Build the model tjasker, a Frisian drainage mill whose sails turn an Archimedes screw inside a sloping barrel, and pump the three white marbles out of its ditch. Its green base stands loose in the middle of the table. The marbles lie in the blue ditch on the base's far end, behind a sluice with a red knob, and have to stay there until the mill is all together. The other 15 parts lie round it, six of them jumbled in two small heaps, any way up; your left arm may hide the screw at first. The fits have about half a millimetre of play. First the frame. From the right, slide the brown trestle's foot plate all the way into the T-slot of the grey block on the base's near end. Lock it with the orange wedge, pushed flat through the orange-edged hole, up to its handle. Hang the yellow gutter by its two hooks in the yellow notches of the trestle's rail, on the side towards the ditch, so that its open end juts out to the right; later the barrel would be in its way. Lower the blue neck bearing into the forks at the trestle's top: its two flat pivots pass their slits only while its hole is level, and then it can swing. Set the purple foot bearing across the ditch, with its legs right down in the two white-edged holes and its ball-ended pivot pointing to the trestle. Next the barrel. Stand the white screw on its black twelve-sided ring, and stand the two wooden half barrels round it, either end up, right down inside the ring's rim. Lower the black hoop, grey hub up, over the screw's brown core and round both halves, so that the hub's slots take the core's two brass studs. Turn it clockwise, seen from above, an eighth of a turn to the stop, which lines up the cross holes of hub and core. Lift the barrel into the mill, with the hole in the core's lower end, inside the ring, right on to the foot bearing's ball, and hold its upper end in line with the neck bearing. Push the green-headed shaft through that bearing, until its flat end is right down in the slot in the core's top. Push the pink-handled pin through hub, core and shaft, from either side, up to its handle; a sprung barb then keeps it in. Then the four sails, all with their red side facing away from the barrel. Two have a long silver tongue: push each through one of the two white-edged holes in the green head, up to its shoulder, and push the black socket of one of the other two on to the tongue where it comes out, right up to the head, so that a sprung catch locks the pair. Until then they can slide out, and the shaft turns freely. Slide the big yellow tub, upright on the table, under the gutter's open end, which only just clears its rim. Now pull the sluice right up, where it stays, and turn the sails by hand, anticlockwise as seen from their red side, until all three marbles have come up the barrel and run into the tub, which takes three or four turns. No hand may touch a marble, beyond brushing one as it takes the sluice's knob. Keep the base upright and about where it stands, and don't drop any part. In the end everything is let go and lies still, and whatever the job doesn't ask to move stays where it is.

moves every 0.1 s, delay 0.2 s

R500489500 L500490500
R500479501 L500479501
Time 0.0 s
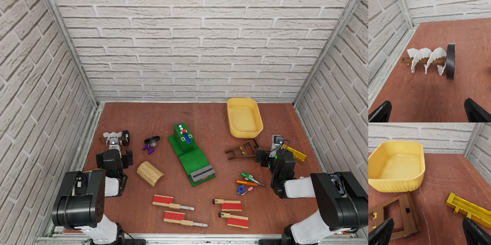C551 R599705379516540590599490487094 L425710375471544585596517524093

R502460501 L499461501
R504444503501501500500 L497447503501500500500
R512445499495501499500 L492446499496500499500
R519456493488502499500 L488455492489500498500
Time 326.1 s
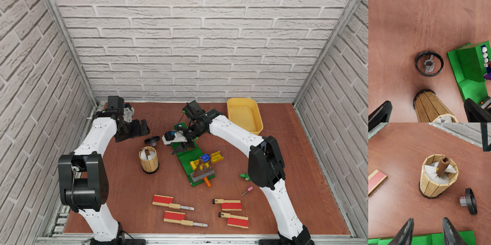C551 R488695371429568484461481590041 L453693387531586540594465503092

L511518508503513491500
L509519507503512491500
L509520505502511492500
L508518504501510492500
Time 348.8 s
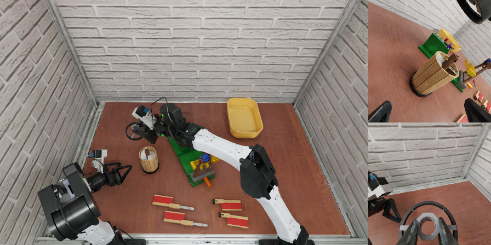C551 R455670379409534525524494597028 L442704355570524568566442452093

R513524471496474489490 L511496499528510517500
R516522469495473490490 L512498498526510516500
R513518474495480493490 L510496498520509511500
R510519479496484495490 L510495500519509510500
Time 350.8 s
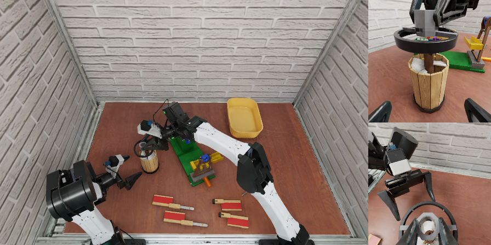C551 R461682367414548484480496598028 L450706358577514563563500423093

R500497500
R499495500
R499495501
R499495501
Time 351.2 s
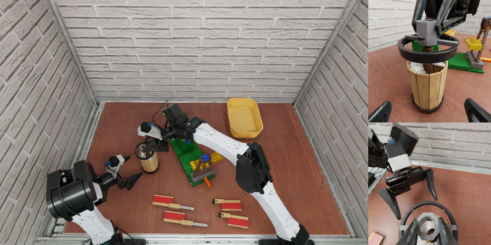C551 R462684366415549482479499598028 L451706358577514562563499422093

R499495501
R499496501
R499497500
hold
hold
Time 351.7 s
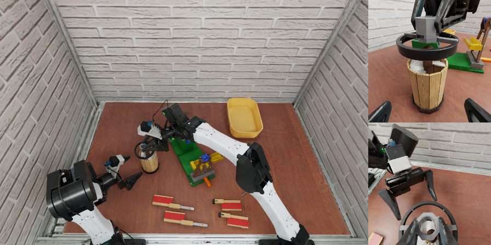C551 R462683366414549482479498598028 L451706358577514562563499422093

hold
R502500502
R504502504
R506503505499500501490
R507505506
R505505504
R503507501
R501508499
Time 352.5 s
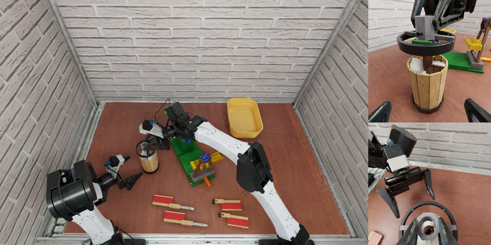C551 R463683368414548483480499598028 L451706358577514562563499422093

R500509498
R500508499
R500507499
R500506499
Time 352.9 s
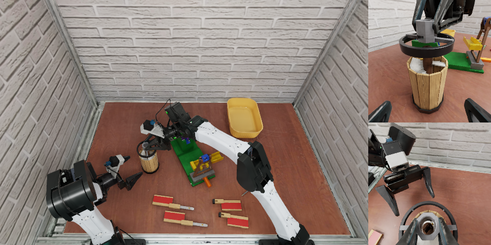C551 R464685368414548482480500598028 L451706358577514562563499422093

R500505499
R500504499
R500504499
R500504499
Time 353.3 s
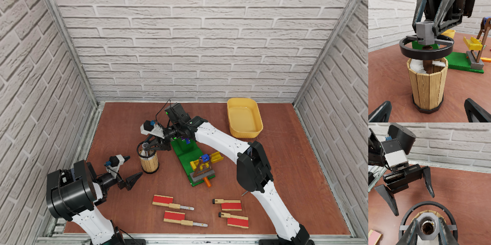C551 R464685368414548482480500598028 L451706358577514562563499422093

R500503499
hold
hold
R500498500
